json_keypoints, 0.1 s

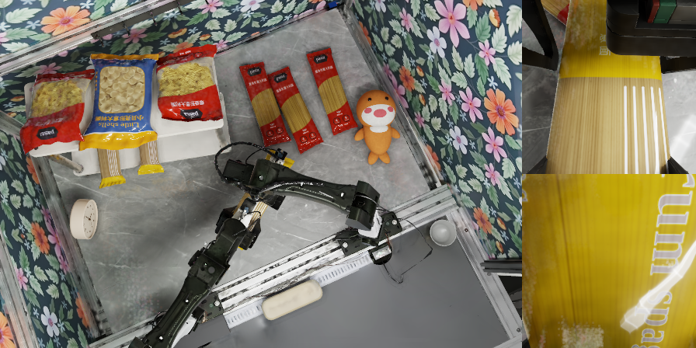R 242 -41 176, 3 0 -100, -81 -58 -2, 94. L 192 29 183, 42 -57 -71, -81 -59 -1, 73. Camera 51 44 1524, 17 -7 -98, -41 -91 0
{"right": {"points": [238.8, -41.5, 295.6, 288.5, -8.1, 177.0, 196.0, -74.6, 174.3]}, "left": {"points": [140.7, 97.2, 267.9, 154.3, 1.7, 182.8, 229.1, 56.6, 183.7]}}

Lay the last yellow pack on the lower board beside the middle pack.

{"right": {"points": [228.9, -62.4, 328.6, 279.3, -16.7, 214.4, 191.3, -89.3, 203.9]}, "left": {"points": [142.3, 132.0, 255.2, 177.2, 47.8, 169.4, 228.6, 97.6, 171.2]}}
